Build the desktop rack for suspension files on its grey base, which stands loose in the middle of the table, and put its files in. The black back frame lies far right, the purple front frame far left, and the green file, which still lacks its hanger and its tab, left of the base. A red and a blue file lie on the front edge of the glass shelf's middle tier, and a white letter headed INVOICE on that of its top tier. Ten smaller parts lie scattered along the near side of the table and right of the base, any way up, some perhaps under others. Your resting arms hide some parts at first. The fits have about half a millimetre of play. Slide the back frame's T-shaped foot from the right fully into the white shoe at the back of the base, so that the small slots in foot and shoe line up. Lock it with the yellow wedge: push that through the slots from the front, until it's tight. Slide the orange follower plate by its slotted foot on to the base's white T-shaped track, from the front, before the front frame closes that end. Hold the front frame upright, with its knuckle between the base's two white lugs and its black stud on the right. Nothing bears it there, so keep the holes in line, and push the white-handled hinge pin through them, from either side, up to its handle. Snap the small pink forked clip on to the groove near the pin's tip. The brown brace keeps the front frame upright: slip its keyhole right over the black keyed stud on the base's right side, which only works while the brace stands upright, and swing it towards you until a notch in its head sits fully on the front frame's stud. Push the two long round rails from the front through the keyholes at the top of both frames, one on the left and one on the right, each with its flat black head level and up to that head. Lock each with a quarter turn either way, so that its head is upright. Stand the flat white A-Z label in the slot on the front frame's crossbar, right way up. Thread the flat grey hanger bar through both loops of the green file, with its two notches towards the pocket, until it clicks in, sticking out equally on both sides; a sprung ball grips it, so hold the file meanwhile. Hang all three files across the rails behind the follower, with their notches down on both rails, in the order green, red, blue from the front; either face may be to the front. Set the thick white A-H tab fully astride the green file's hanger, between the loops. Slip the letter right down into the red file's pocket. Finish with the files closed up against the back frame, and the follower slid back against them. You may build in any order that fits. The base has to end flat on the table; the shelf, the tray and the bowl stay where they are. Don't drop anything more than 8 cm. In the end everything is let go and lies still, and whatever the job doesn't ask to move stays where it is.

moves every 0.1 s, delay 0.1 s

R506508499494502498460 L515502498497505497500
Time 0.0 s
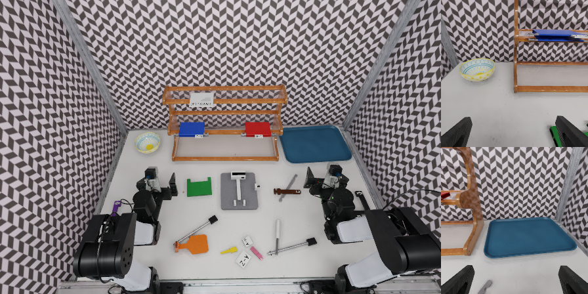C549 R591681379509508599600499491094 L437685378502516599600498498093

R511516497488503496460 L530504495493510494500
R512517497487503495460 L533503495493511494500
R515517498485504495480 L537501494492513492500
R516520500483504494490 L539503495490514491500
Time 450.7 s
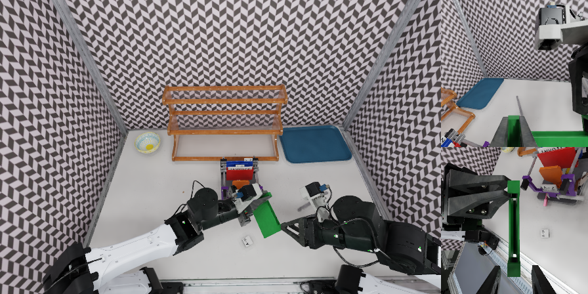C549 R539649312429560536570561537035 L529643332593504537536518408014

R497499503
R497498504
R497498503
R498498503
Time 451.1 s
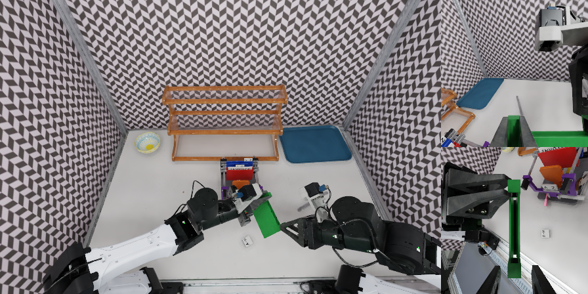C549 R538649312429560536570561537035 L529643332593504537536518408014

R498498503
R498499502
hold
hold
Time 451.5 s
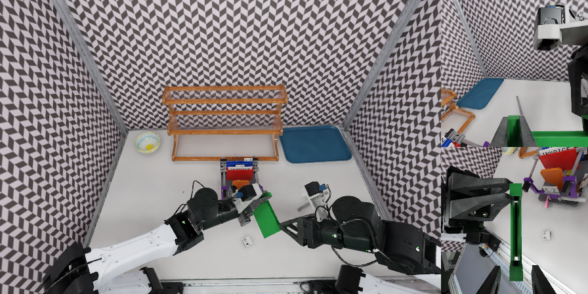C549 R538649313428559537570561537035 L529643332593504537536518408014

hold
hold
hold
R501500500500500500465
R501500500500500500465
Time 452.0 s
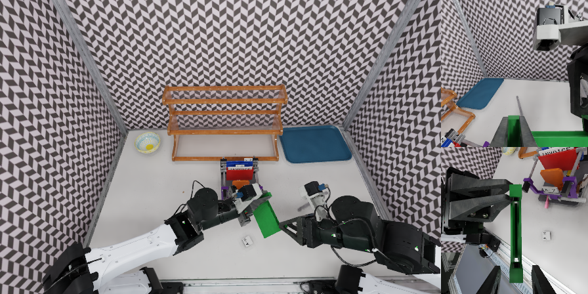C549 R538649313428559537570561537024 L529643332593504537536518408014

R500500500500500500487 L500500500500500500514
R501500500500500500488 L500500500500500500513
R501500500500500500488 L500500500500500500512
hold
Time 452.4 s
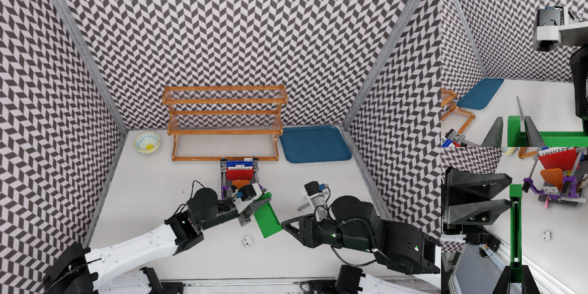C549 R538649313428559537570561537013 L529643332593504537536518408025

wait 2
L497499499
L494497498
L494497499
L494498498
L495502497
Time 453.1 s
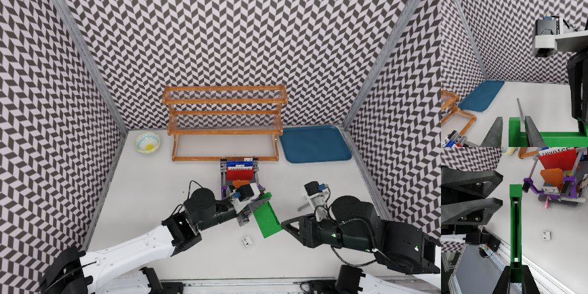C549 R538649313428559537570561537013 L528640331593502537536518409026

L494502498
L494501497
L494501497
L494502498
